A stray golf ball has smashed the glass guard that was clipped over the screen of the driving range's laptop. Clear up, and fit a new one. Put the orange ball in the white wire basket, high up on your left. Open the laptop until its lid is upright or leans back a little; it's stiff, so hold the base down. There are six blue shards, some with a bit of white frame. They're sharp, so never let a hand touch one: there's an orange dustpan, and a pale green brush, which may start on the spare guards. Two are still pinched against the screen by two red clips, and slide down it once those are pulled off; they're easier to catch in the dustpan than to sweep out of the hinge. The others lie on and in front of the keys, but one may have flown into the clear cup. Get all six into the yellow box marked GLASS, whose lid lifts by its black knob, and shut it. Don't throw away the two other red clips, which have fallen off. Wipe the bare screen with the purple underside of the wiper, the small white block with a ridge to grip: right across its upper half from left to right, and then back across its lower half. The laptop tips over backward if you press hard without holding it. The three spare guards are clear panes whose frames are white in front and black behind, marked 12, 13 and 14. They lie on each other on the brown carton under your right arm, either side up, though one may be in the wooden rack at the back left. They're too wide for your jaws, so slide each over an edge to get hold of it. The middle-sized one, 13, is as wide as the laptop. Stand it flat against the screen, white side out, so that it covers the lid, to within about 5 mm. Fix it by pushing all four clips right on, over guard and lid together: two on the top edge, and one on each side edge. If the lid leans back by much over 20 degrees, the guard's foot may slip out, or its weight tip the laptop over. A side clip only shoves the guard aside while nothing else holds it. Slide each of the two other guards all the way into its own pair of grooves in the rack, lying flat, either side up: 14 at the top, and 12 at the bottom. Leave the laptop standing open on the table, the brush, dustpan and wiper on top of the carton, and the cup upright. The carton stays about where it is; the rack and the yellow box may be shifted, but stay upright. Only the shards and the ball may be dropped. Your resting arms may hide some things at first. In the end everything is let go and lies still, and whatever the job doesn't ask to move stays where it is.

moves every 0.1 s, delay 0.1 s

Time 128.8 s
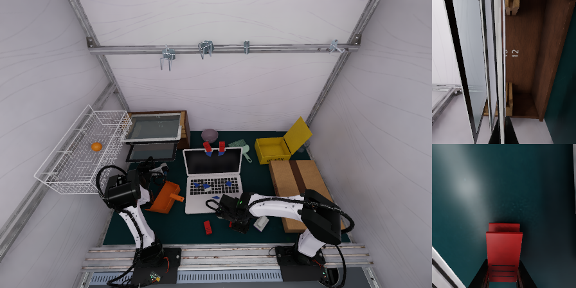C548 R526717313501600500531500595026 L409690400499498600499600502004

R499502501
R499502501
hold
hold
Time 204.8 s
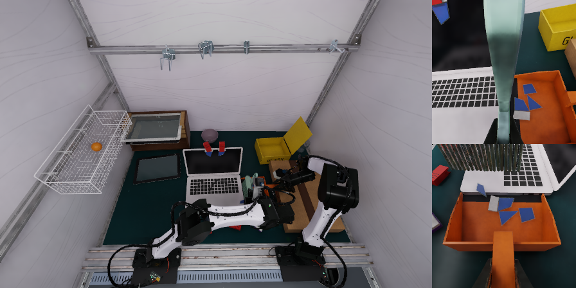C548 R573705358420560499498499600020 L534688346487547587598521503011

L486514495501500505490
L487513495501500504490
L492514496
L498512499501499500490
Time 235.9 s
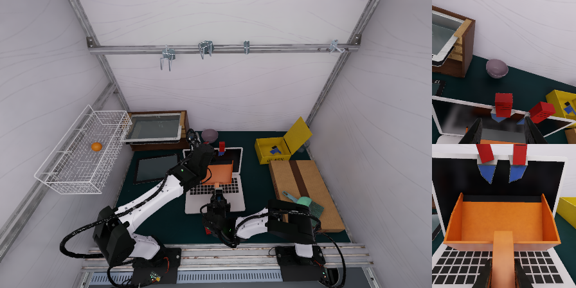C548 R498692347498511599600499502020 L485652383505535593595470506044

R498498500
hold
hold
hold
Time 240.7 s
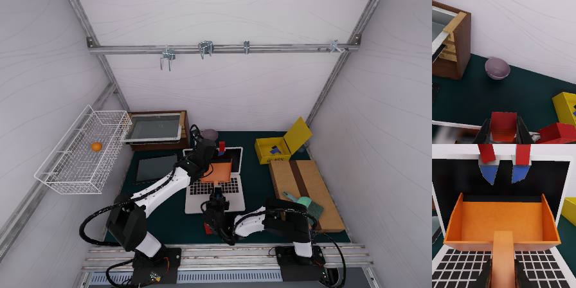C548 R497692350497511599600500503020 L486659393504539592596473507026

L499473500502500500490
L500465501504500498490
L500457502506500496490
L500460502507500495490
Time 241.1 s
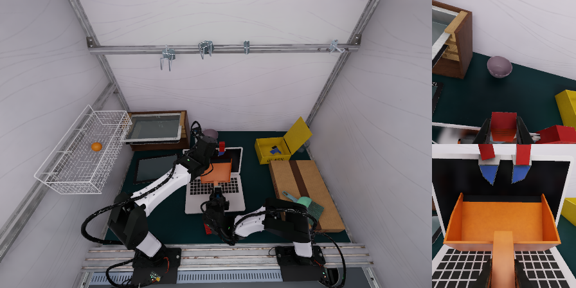C548 R497692350497511599600500503020 L487655394503541591596475508026

L501469501506501496490
L499481499504501497490
L499484499504501498490
L500482499505501497490
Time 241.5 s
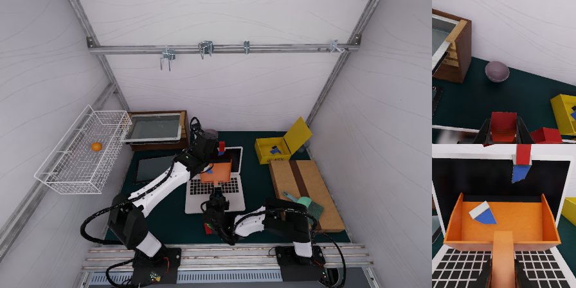C548 R497692350497511599600500503020 L487652394504540592596474508026

L500482500505501497490
L500482500505501497490
L500482500505501497490
L500484500505501497490
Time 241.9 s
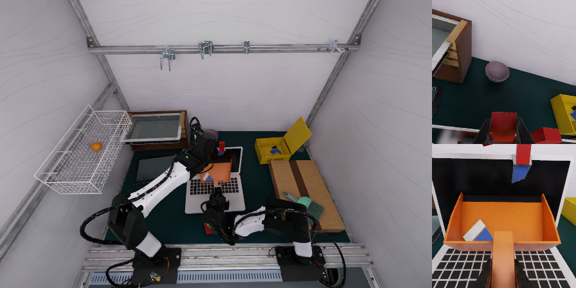C548 R497692350497511599600500503020 L487651394504539592596473507026

L501488500503501498490
L501495501
hold
L501504501
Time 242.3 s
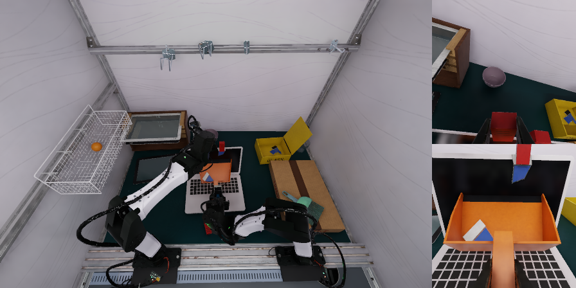C548 R497692350497511599600500503020 L487647394505535593595471506026

L501504500
L501504500
L501504500
L501504500
L500504500
L500504500
L501504500
L500504500
L500504500
L500504500
L500503500
L500503500
L496518489492501501490
L491532478484502503490
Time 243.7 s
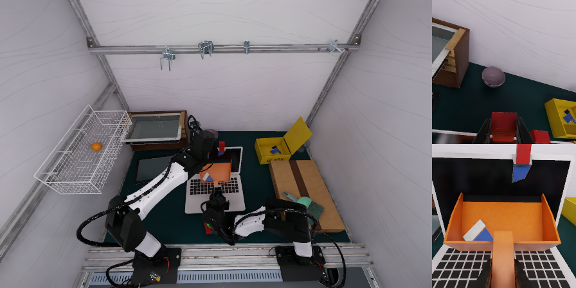C548 R497692350497511599600500503020 L487647394506536593596471505026

L479539463478502502490
L468538451474501500490
L456537442472498497490
L451539439471495495490
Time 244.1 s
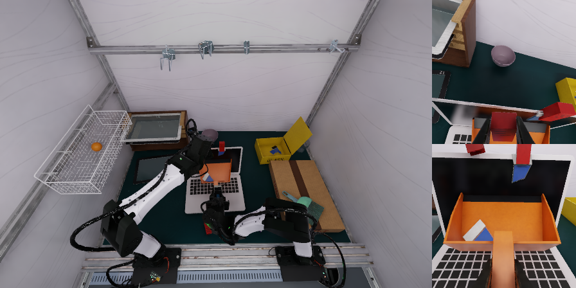C548 R497692350497511599600500503020 L479657383506556583596475510026

L450551438468492494490
L451559437465490494490
L453561438465487492490
L455558438465484491490
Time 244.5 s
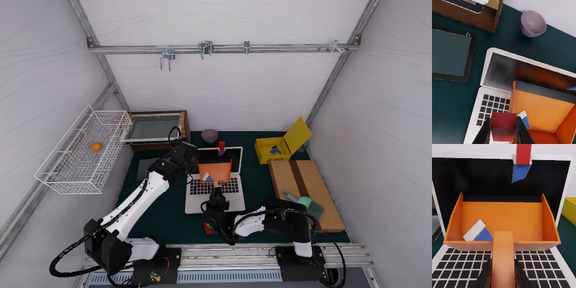C548 R497692350497511599600500503020 L463671367503577563593475527026

L458553441467481489490
L461549443469479488490
L465546447471476487490
L468544449472474486490
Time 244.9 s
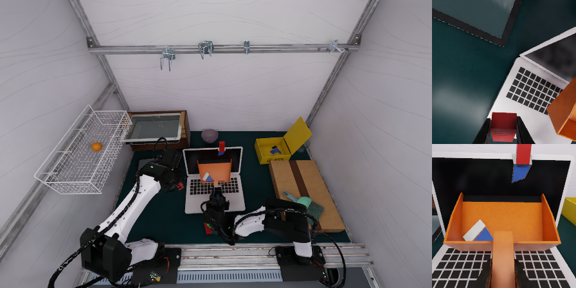C548 R497692350497511599600500503020 L449686353500593538582478554026

L472540454474472486490
L475538456476471485490
L478536459478470485490
L479536462480469485490
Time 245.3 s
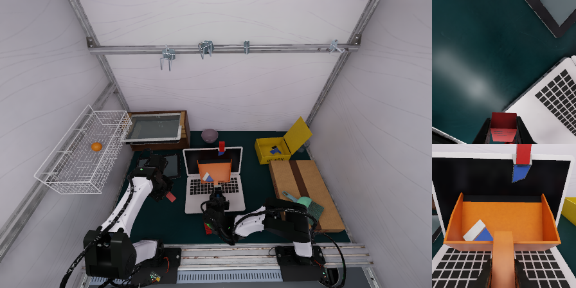C548 R497692350497511599600500503020 L438696343505598518558482579026

L480534466483468485490
L480532469485467485490
L479531473488467486490
L478530477490467487490
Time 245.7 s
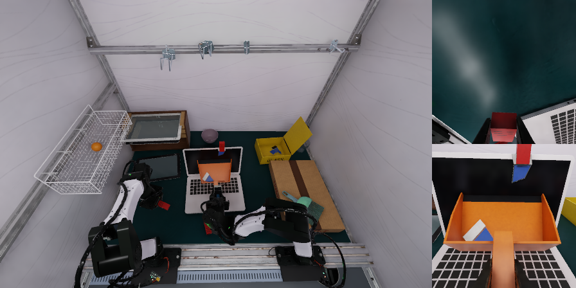C548 R497692350497511599600500503020 L429706335513599508525489596026

L484531480492473489490
L490532483494480491490
L500530486495489493490
L505527488495495495490
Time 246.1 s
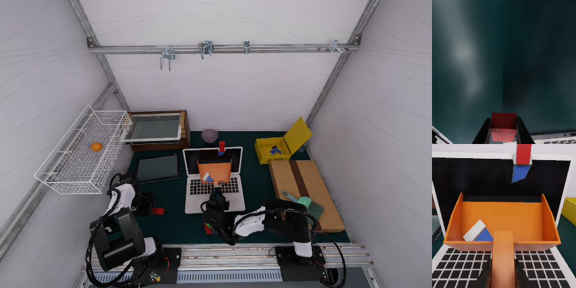C548 R497692350497511599600500503020 L423715330520598506501494600026

L507518491496498496490
L507513491496499497490
L507507491496499497490
L507505489496499497490
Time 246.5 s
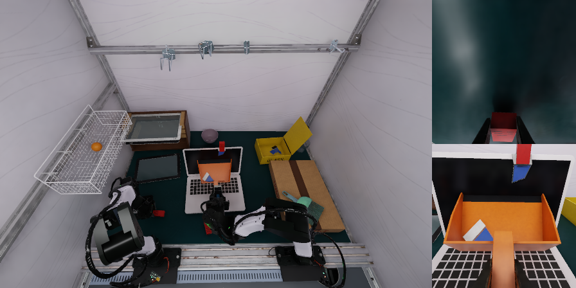C548 R497692350497511599600500503020 L423719331521598506500494600026

L508504488495499497490
L508504488495499497490
L508504488495499497490
L508505488495499497490
L507504488495499497490
L505503489495499497490
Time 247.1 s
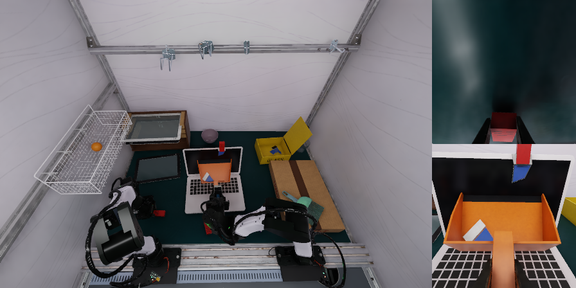C548 R497692350497511599600500503020 L424719330523597506499494600026

L504503490495499498490
L504503490496500499490
L503503491496500499490
L502502492496500500490
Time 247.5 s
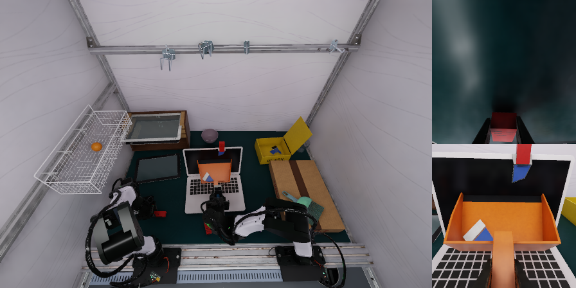C548 R497692350497512599600500503020 L425719330524597506499495600026

L501502492497500500490
L500502493497500500490
L500502493
L500502494
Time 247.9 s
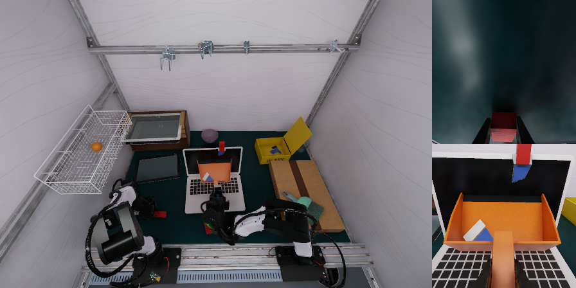C548 R497692350497512599600500503020 L425720329525597505498495600026

L499502494
L499502494497501501522
L499501494497501501522
L499501495497501501520
L498498501
L498497505
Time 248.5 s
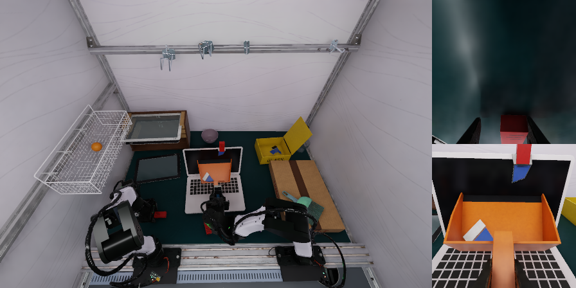C548 R497692350497512599600500503020 L426721326525597500499500600047

L498497506
L499494504
L500490502501502500500
L499484499499502500500
L497478496498502500500
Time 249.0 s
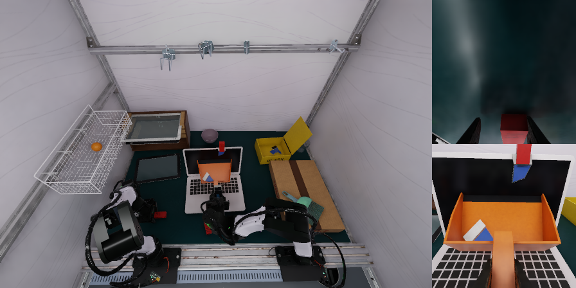C548 R497692350497512599600500503020 L426719326525597499499501600047

L493470500501504503500
L491464504503505506500
L498465510505513509500
L506469513506521510500
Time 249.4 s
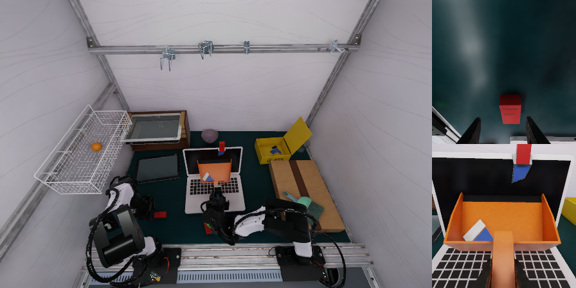C548 R497692350497512599600500503020 L423710328520598500503499600047

L517475514506528512500
L520477516507531513500
L521476521510532514500
L520475526512532515500
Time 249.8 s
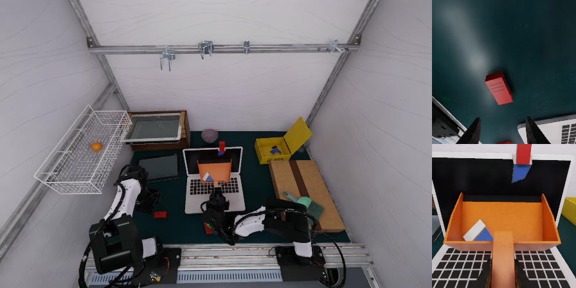C548 R497692350497512599600500503020 L430704332509600501536496593047

L522473529514531515500
L523472532516531515500
L526470534518530515500
L528468536520529514500
